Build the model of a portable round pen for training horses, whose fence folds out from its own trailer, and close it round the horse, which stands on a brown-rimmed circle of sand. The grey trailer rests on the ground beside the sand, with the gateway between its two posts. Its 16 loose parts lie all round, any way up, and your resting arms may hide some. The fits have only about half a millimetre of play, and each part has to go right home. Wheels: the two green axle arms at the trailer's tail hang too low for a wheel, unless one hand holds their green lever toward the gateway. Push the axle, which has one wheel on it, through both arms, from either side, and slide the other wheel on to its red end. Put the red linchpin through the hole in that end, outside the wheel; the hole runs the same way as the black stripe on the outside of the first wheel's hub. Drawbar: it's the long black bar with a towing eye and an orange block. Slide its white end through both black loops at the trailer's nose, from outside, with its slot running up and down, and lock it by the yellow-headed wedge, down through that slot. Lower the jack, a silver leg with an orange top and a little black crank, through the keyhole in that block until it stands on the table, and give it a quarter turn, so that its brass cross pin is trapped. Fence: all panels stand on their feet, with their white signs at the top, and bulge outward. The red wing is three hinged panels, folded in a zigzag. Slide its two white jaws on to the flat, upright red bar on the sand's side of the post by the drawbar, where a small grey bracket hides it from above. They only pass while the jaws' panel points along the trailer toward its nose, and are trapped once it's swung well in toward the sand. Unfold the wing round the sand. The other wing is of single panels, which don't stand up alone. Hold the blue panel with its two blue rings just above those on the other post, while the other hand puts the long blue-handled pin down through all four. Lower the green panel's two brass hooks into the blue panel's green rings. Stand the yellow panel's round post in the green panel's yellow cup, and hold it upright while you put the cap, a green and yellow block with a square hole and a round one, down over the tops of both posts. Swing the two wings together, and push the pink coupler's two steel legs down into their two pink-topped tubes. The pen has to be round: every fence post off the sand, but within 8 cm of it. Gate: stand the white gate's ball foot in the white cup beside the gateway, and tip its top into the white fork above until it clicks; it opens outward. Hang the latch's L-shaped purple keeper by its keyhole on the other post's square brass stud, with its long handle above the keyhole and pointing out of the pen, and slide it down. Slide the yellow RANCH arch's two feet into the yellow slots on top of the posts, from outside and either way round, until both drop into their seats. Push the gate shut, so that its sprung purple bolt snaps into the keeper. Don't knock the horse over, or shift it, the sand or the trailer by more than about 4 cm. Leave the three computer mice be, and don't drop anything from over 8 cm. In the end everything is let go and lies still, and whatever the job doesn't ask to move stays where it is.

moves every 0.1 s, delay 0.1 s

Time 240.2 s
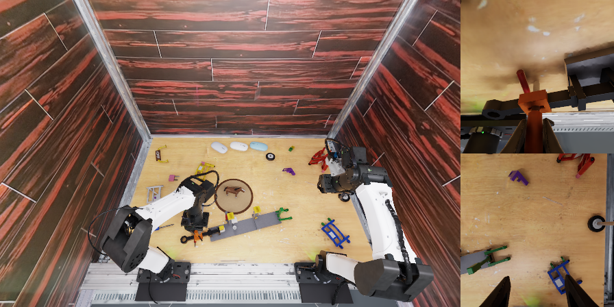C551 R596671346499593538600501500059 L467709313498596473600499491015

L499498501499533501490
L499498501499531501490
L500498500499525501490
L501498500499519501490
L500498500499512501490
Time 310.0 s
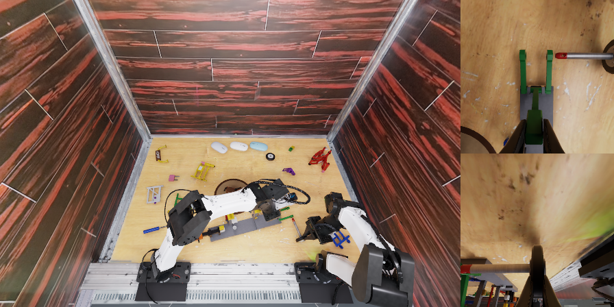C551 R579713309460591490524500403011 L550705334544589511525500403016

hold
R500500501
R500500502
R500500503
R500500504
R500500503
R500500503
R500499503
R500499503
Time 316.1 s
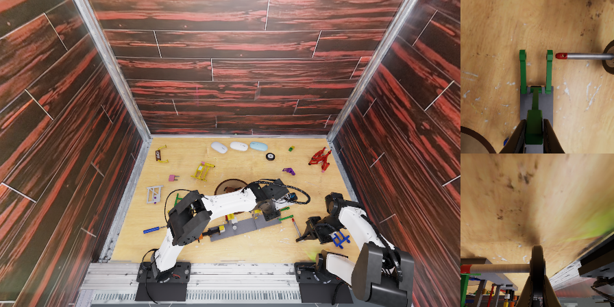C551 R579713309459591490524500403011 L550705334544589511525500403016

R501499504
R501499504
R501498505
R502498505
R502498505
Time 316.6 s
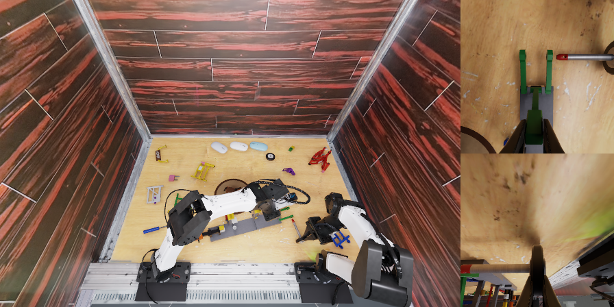C551 R579714308458590488525499403011 L550705334544589511525500403016

R502498505
R502498505
R501498505
R501498504
R501499502
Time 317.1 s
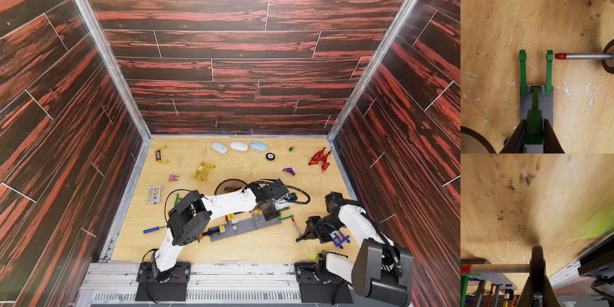C551 R579713309458590489525499403011 L550705334544589511525500403016

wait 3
R501500501
hold
R500500501
hold
R499500501
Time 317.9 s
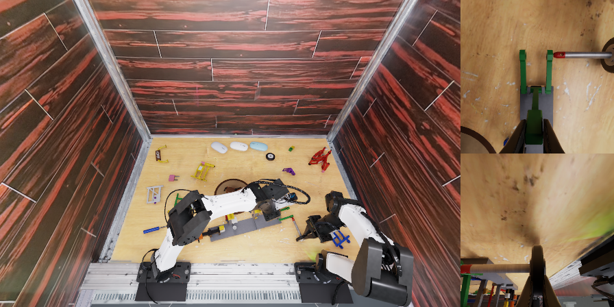C551 R579713310459590489525500403011 L550705334544589511525500403016

R500500502
R499500503
R499500503
R499501503
R498501504
R497501505
R497501507
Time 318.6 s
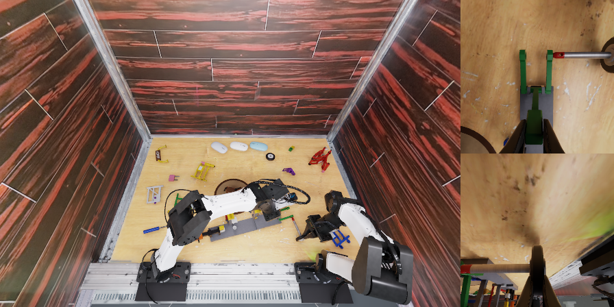C551 R579713310459590488525499403011 L550705334544589511525500403016

R497501509
R497501510
R497501511
R497501512
R497501512
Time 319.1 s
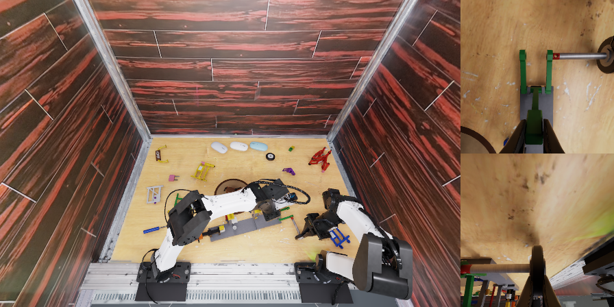C551 R579713312459590487526498403011 L550705334544589511525500403016

R496502513
R496502512
R496501512
R496501512
R496501512
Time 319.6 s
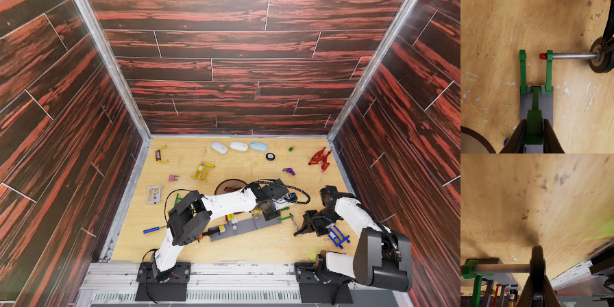C551 R578713315459590487526498403011 L550705334544589511525500403016

R496501512
R497501510
R497501509
R497501507
R498501506
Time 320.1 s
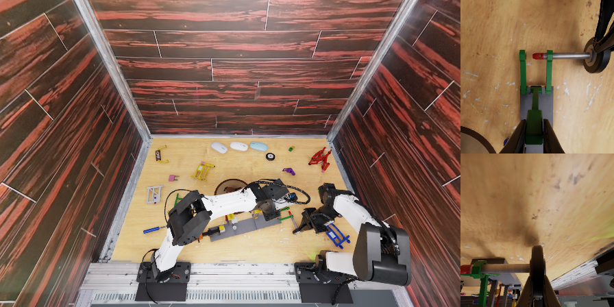C551 R577713317459590487526498403011 L550705334544589511525500403016

R498501505
R498501505
R498501505
R499501504
R499501503
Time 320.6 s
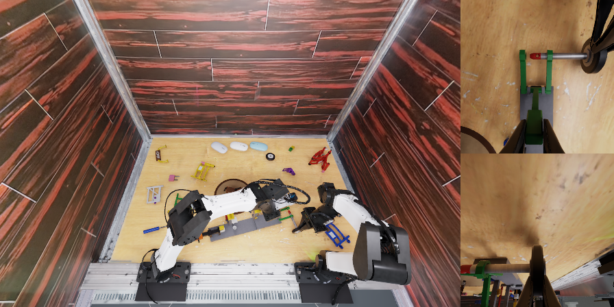C551 R577713318459590488525499403011 L550705334544589511525500403016

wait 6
R500500500
hold
hold
hold
hold
R500500501
hold
hold
R500500501
R500500502
R499500502
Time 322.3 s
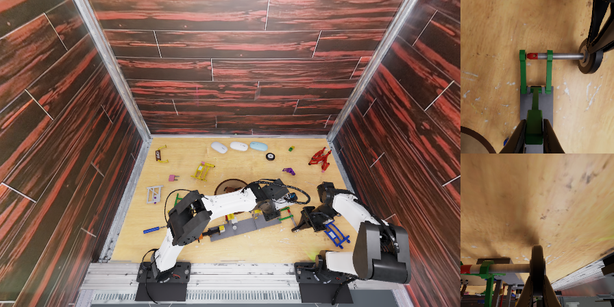C551 R576713319459590489525499403011 L550705334544589511525500403016

R499500502
R500500502
R500500502
R499500503
R499500504
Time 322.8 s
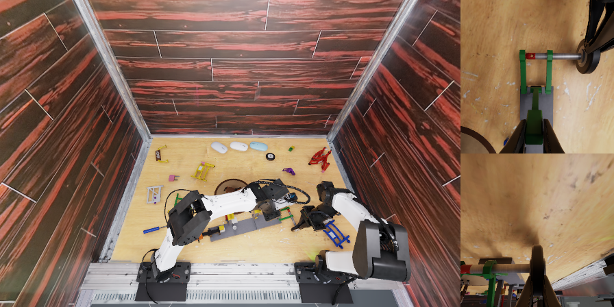C551 R576713320459590489525499403011 L550705334544589511525500403016

R499500505
R499500505
R499500504
R500500500
R500500500500500500490
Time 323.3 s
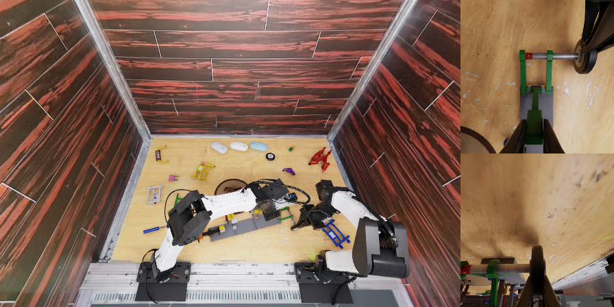C551 R576713321459590488524498403011 L550705334544589511525500403016

hold
hold
R500500502
R500501504502499500490
R500501505503500501490
R500501506503500501490
R500501505503500501490
R500501504503500501490
R500501504
R500501504
R499501504
R499501504
R499501504
R499500503
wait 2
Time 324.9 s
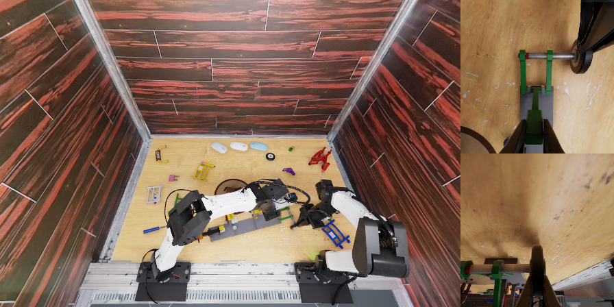C551 R576714322458590490525501403011 L550705334544589511525500403016

hold
R500499499500500500518
R500499499500500500518
R500499499499500500515
R500499494
R500499494
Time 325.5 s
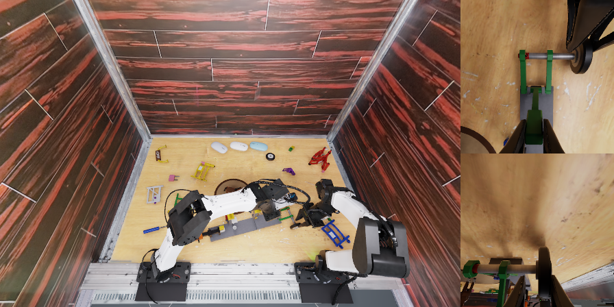C551 R576714324458591493525504403028 L550705334544589511525500403016

R500499494
R500499495
R500499496
R500499498
hold
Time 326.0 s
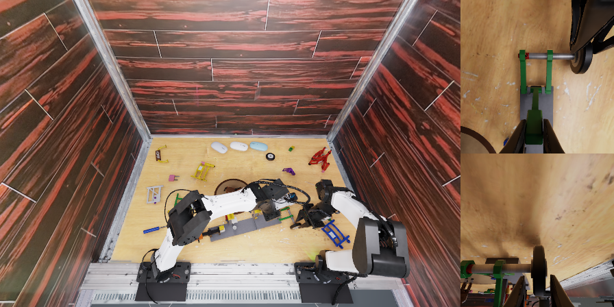C551 R576714323458590490525501403028 L550705334544589511525500403016

hold
hold
R504493502
R507485503
R510480503
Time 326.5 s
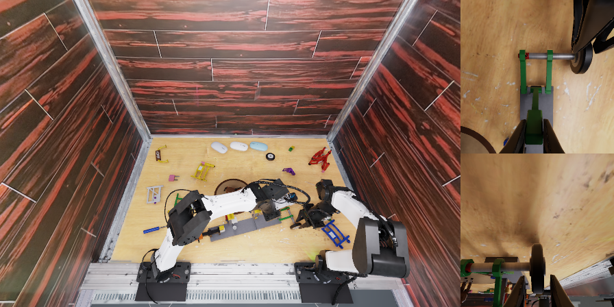C551 R576713323458590490524501403028 L550705334544589511525500403016

R510478500
R507485497
R504492494
R502498494
R502499496
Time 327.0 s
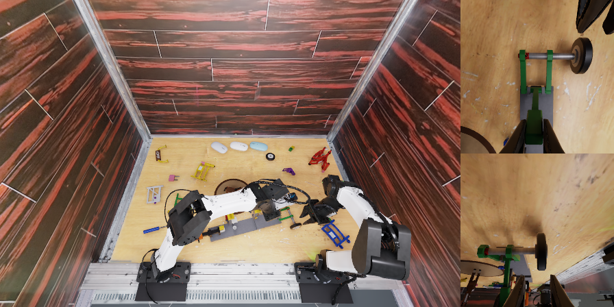C551 R579706324457590491524501403028 L550705334544589511525500403016

R502499498
R502500499
hold
hold
L502500500500500502490
